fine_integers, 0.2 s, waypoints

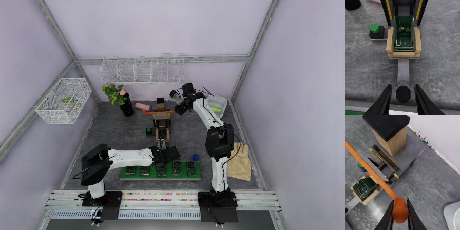R 476 -98 196, 38 46 -80, 76 -66 -1, 18. L 256 -5 82, 70 7 -71, 7 -100 -3, 41. Camera -128 -87 884, 63 2 -77, 1 -100 -2
47565,-9760,19559,-25057,-11378,-8212,1795,25600,-470,8167,-28542,-871,-11770,4101

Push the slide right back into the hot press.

47611,-9572,21093,-24821,-11284,-8632,0,25600,-470,8167,-28532,-860,-11754,3954
